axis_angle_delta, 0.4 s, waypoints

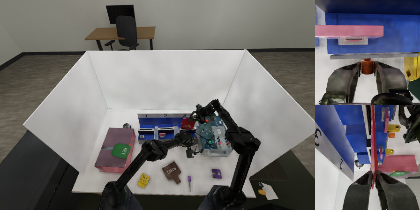R 469 -156 244, 1 64 -77, -100 4 2, 3. L 383 -150 36, 27 -9 -96, 4 -99 11, 23. Camera -123 36 1010, 69 4 -72, 3 -100 -3

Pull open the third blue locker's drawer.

right position: -0.1 0.5 0.4; rotation: 0.07 -1.00 -0.04 0.9; gripper: 0.0
left position: 0.1 2.0 0.0; rotation: 0.29 -0.04 -0.96 2.7; gripper: 0.5
